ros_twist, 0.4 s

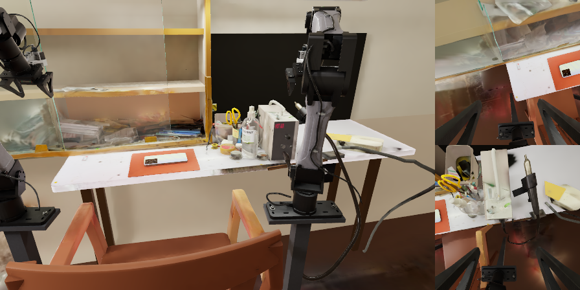R 275 -459 285, 45 0 -89, -2 -100 -1, 92. L 278 425 285, 47 -2 -88, -7 -100 -1, 92. Camera -628 -134 475, 92 -3 -39, -4 -100 0

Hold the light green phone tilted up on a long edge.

right_twist: {linear: {x: 0.030, y: -0.062, z: -0.042}, angular: {x: 0.05, y: -0.22, z: 0.13}}
right_gripper: {position: 0.092}
left_twist: {linear: {x: 0.012, y: -0.106, z: -0.069}, angular: {x: -0.04, y: -0.09, z: -0.44}}
left_gripper: {position: 0.092}
